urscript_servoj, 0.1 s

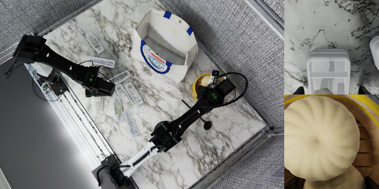R joints 3 153 147 -60 -8 -38, 601 -253 57, 40 16 -90, 64 -75 14, 78. L joints -55 95 54 -49 0 -114, 152 86 22, 0 0 -100, 86 -52 0, 66. Camera 146 -298 1167, 15 21 -97, 81 -59 0
servoj([0.0487, 2.6694, 2.5681, -1.0501, -0.1471, -0.6626]) # right
rq_move(46) # right
servoj([-0.9581, 1.6597, 0.9410, -0.8537, 0.0063, -1.9943]) # left
rq_move(78) # left

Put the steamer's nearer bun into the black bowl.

servoj([0.0395, 2.6893, 2.5901, -1.0662, -0.1617, -0.6635]) # right
rq_move(43) # right
servoj([-0.9569, 1.6625, 0.9174, -0.8284, 0.0072, -2.0036]) # left
